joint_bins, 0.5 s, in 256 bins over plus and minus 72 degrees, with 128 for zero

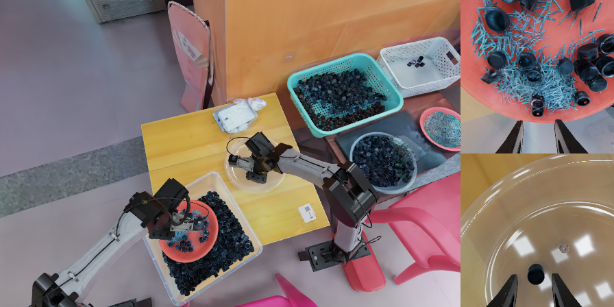R joints 27 112 70 -33 -12 -35, 345 -186 -12, 14 30 -94, 89 -45 -1, 37. L joints -52 108 92 -76 0 58, 216 128 91, -1 2 -100, -94 33 2, 34. Camera 51 -28 966, 37 -10 -92, -26 -96 0

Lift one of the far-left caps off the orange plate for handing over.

128 128 128 128 128 128 105 128 125 117 139 129 127 91
